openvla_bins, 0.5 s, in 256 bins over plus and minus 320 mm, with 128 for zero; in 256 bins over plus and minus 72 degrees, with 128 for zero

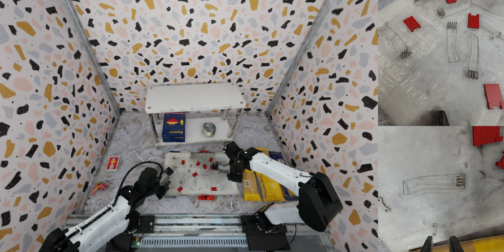R 219 262 820, -7 57 82, 22 -79 57, 18. L -105 294 808, 53 10 84, 66 57 -49, 0. Camera 864, 1 -65 -76

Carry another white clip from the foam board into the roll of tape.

130 138 134 118 131 122 52 128 128 128 128 128 128 0
